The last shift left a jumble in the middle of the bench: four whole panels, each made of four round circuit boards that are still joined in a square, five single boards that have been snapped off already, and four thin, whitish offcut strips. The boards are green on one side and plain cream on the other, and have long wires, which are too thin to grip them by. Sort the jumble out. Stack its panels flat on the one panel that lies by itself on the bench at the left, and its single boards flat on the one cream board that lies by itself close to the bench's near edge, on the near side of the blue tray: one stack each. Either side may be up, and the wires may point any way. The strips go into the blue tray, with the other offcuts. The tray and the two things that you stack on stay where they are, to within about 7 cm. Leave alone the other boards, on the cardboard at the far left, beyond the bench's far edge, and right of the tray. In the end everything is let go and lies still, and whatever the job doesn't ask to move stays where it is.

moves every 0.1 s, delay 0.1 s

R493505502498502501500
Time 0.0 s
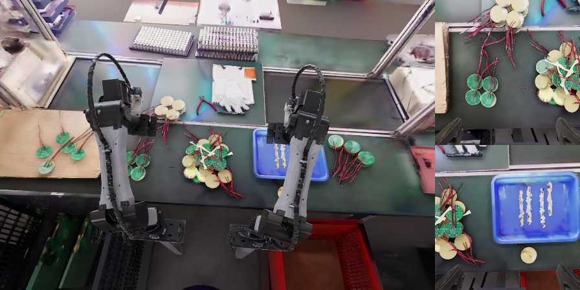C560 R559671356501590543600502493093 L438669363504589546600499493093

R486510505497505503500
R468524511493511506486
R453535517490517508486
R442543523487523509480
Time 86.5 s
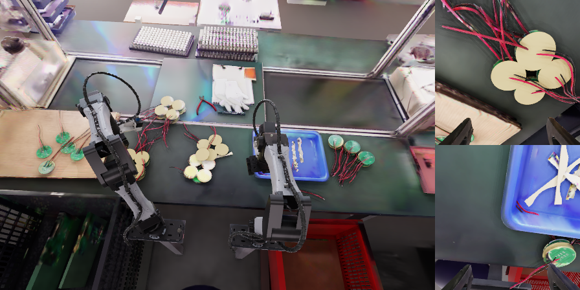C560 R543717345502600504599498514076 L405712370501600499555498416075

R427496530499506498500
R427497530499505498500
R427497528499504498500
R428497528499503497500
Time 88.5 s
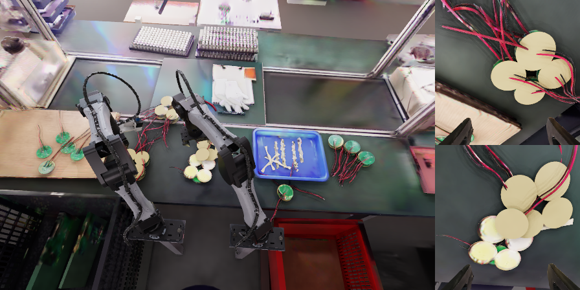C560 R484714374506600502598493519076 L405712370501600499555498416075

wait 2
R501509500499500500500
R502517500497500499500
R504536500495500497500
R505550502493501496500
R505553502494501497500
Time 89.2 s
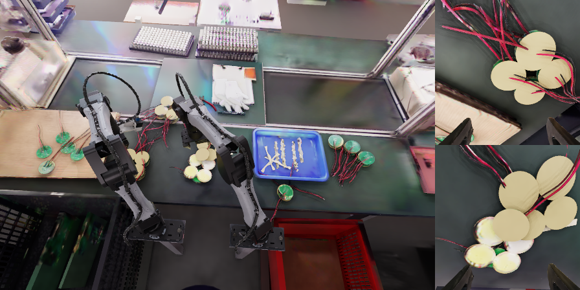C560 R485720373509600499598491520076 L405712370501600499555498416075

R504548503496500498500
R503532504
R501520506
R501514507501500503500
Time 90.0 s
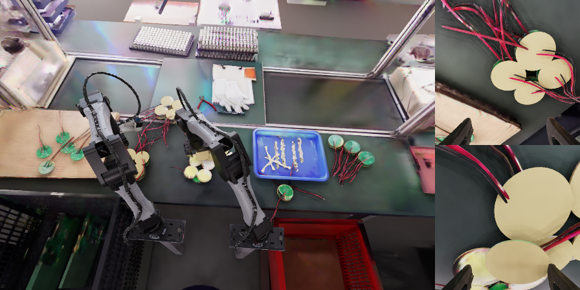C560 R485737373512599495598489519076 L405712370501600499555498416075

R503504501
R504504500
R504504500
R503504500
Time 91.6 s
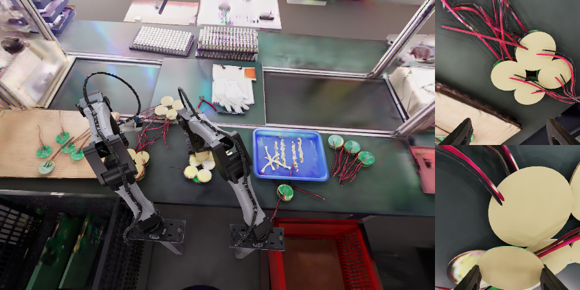C560 R486738373511599493597490520059 L405712370501600499555498416075

R534458473504505503490
R551454461506506505490
R562459459508507506490
R563467466511507508490
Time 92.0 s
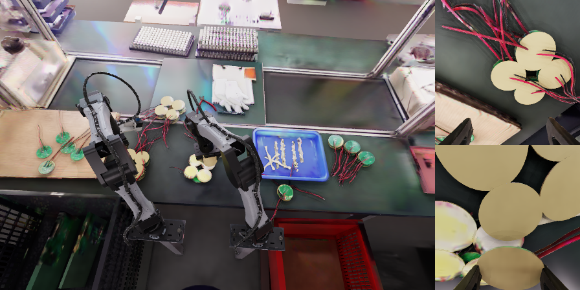C560 R499730361512599491598490516059 L405712370501600499555498416075

R562479472511505508490 L508500502500498500500
R564486473510504507490 L516501504500496500500
R565489475510503507490 L538502510499490500500
R566490475510502507490 L555502515500485501500
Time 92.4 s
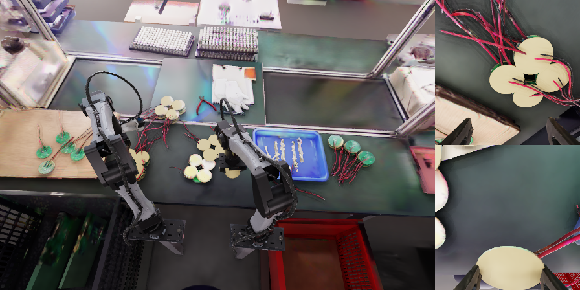C560 R522725346506600495600494505059 L408713371501600497556497417075

R567491475510501506490 L569500519501479502500
R567492475509500506490 L573498520502474502500
R568493476508498505490 L573498521502470503500
R569494477507496505490 L572499521502468503500
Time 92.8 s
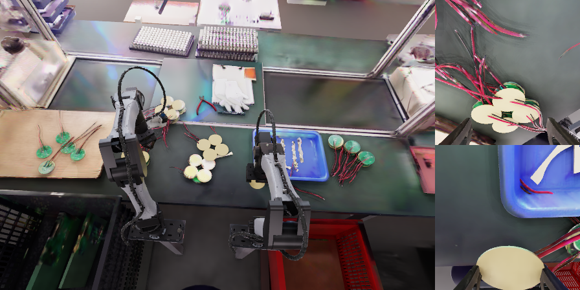C560 R547724335500600501600500492059 L433715376501600495565495424075

R566497484506494504490 L572500523501468502500
R562499491506492504490 L572502526501467502500
R543510502506489503490 L572505526500467502500
R530518514507489501490 L573506523499467502500
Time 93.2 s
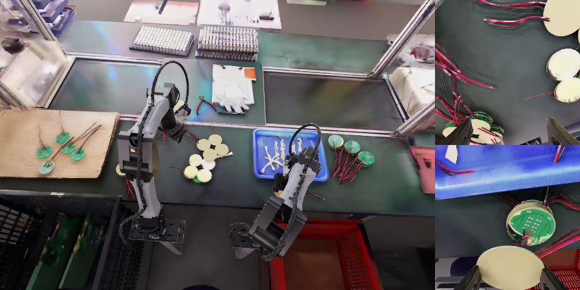C560 R569726326494600503599506484059 L459715382500600497580498440075

R516518519508490499490 L565505520499469502500
R507518518508493498490 L557504517499472502500
R503515514507495498490 L538503510498477502500
R502512513506497498490 L525502506498481502500
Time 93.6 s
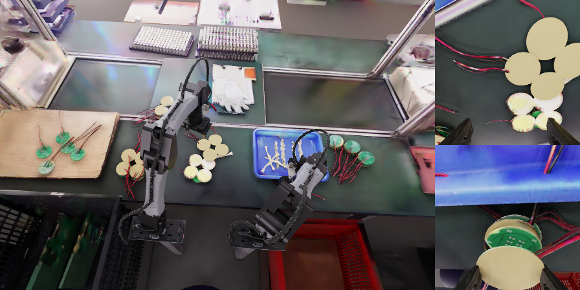C560 R574733328492600505599508492059 L483716388500600498591499460075

R503505512505498498490 L509502502498487502500
R502501510505499499490 L501502501498491501500
R501498508504499499490 L498502501499495501500
R501498508504499499490 L498502502499496501500
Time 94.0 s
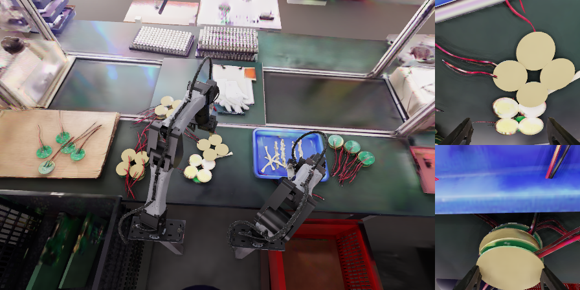C560 R575735329493600505599508492059 L487717389500600496595499470075

R501498508504499499490 L499502502
R501498508504499499490 L499502503
R501498508504499499490 L499502502
R500498507504499499490 L499502501
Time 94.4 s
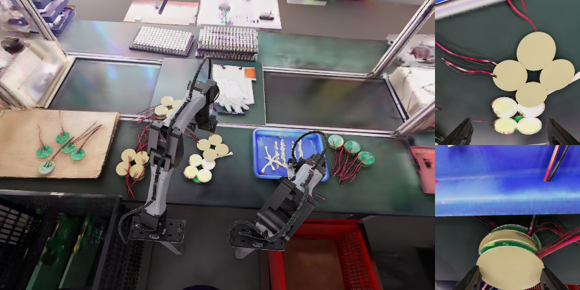C560 R575735330493600507599507493059 L487717389500600496596499472075

R498499502
R498499499
R498499499
R498498499
R498499499
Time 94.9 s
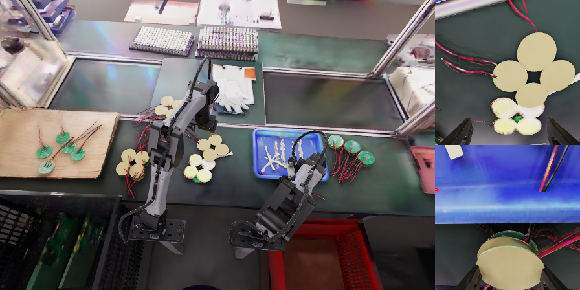C560 R575735331494599509600506493059 L487717389499600495596499473075

R499499499
hold
hold
hold
R500498499499500500517 L500508500
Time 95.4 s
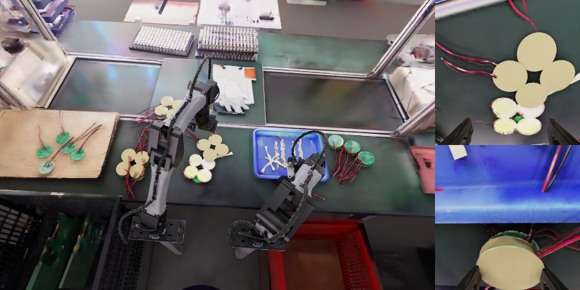C560 R575735331494599510600507494059 L487717389499600495596499473075

R500497499499500500517 L500516500499501501500
R500490499499500500514 L501534499498501501500
R501483500 L502548500498501502500
R503466501498500498500 L501551501
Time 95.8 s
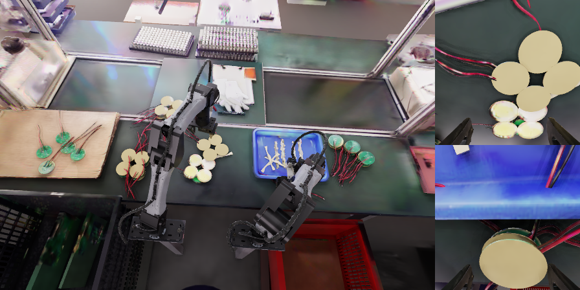C560 R574735330493599508600508494076 L487723388498600493596500473075

R504451502496500497500 L502547504500501501500
R503446501493500496500 L502532507
R501448496490501495500 L502522508504501499500
R499464489488503496500 L502515506504501500500
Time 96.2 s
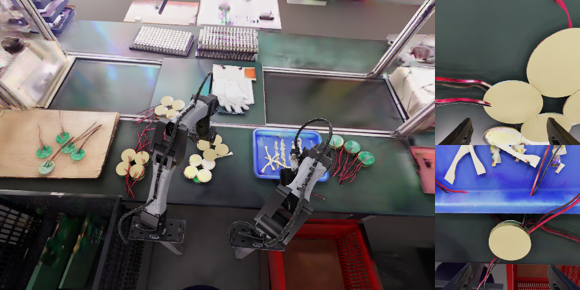C560 R575720334496600509600504497076 L486736387497599489596500473075

R500476487489504497500 L501513503
R501489487490504498500 L500509503
R503494491493503499500 L500506501
R504497495495503498500 L500504501
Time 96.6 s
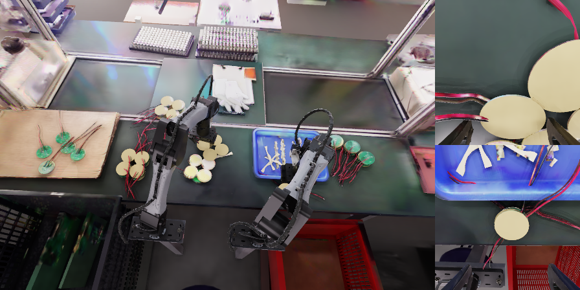C560 R574713332497600502600503496076 L487739388498600492596500473075

R506498498496503498500 L499504499
R507498500497503497500 L499504499
R507498501498502497500 L499504499
R506499501498502498500 L499503499
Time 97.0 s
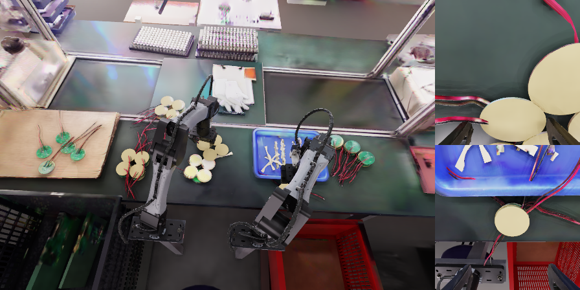C560 R574712331497600500600503495076 L487740388498600492596500473075

R504500500 L500502499
R502500500
hold
hold
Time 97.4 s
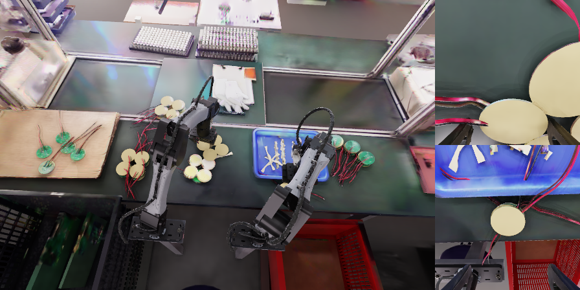C560 R575712331499600498600501494076 L487740388497600492596501473075

hold
hold
L500499500499500500469
L500499500499500500469
L500492501500500500483
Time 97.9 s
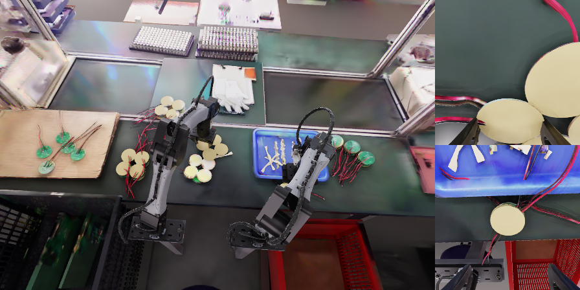C560 R576712331499600498600501493076 L487740388497600493596501472061

L500485501500500499486
L493470499500504499486
L487457498501508498486
L465449492503513497490
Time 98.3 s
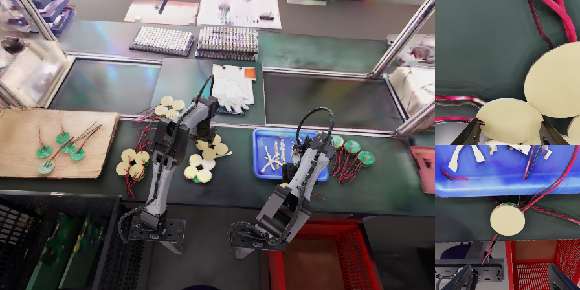C560 R576712331499600498600501493076 L486738388496600491596501471060

L445441488505516496490
R493501504501503500500 L426445483507519496490
R486501508501506500500 L420457480507522496490
R468503517501515500492 L420475478506526497490
